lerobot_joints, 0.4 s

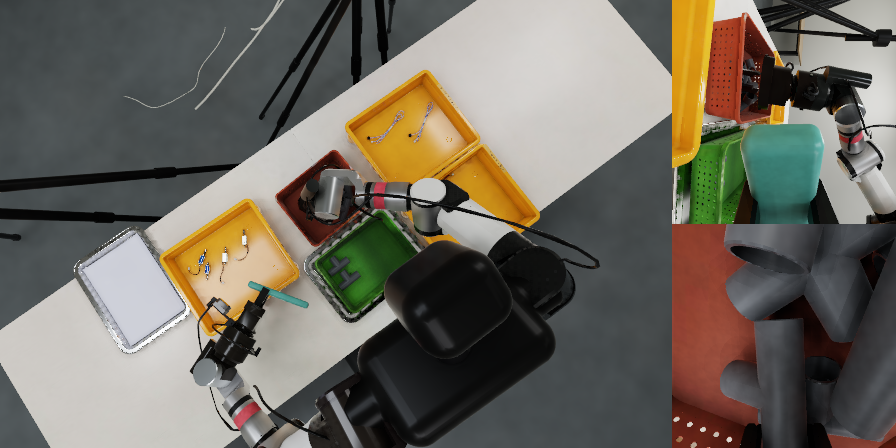R joints -82 -13 62 -42 -66 58 20, 427 33 44, 7 20 -98, -90 -41 -15, 23. L joints -4 49 9 -79 135 75 108, 300 284 197, 56 -81 -17, 9 -15 98, 28. Camera 244 81 1271, 9 -6 -99, -58 -81 0
{"right_j1.pos": -82.1, "right_j2.pos": -12.5, "right_j3.pos": 61.5, "right_j4.pos": -41.6, "right_j5.pos": -65.7, "right_j6.pos": 57.9, "right_j7.pos": 19.9, "right_grip.pos": 55, "left_j1.pos": -4.3, "left_j2.pos": 49.1, "left_j3.pos": 8.7, "left_j4.pos": -78.9, "left_j5.pos": 135.0, "left_j6.pos": 75.1, "left_j7.pos": 108.3, "left_grip.pos": 66}

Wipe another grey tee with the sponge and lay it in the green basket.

{"right_j1.pos": -82.6, "right_j2.pos": -13.1, "right_j3.pos": 61.4, "right_j4.pos": -42.9, "right_j5.pos": -65.8, "right_j6.pos": 58.8, "right_j7.pos": 20.8, "right_grip.pos": 0, "left_j1.pos": -4.3, "left_j2.pos": 49.1, "left_j3.pos": 8.7, "left_j4.pos": -78.9, "left_j5.pos": 135.0, "left_j6.pos": 75.1, "left_j7.pos": 108.3, "left_grip.pos": 0}
